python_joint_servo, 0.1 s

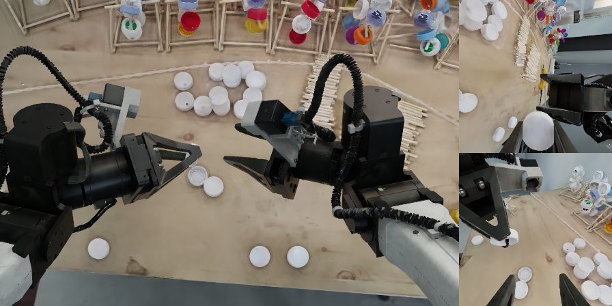R joints 15 87 37 15 -55 -29, 302 -8 138, 24 91 -33, 96 -26 -2, 45. L joints -8 69 28 6 50 -56, 275 57 151, 40 -84 -37, 6 -38 92, 28. Camera 107 -9 699, 31 2 -95, 7 -100 0
right.servo_j([0.261, 1.523, 0.645, 0.253, -0.964, -0.508])
right.gripper.move(0.045)
left.servo_j([-0.147, 1.198, 0.488, 0.105, 0.879, -0.969])
left.gripper.move(0.028)

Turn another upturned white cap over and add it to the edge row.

right.servo_j([0.342, 1.511, 0.772, -0.084, -0.758, -0.616])
left.servo_j([-0.201, 1.040, 0.524, -0.307, 0.626, -0.828])
left.gripper.move(0.023)
